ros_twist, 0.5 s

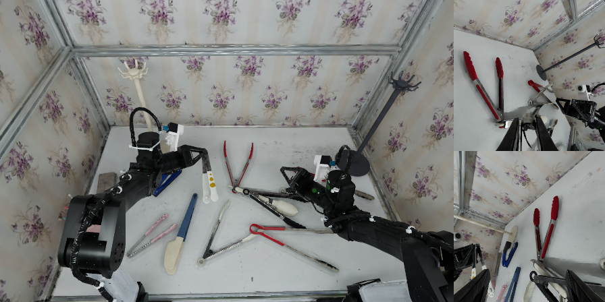R 368 -156 169, 79 55 -28, 11 -57 -81, 77. L 433 131 210, 52 -82 -25, -40 -49 77, 18. Camera -119 70 875, 64 -3 -77, -2 -100 2

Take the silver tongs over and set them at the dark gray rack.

right_twist: {linear: {x: 0.013, y: 0.110, z: 0.017}, angular: {x: 0.53, y: 0.12, z: 0.37}}
right_gripper: {position: 0.077}
left_twist: {linear: {x: 0.058, y: -0.117, z: 0.001}, angular: {x: -0.44, y: 0.37, z: -0.27}}
left_gripper: {position: 0.000}
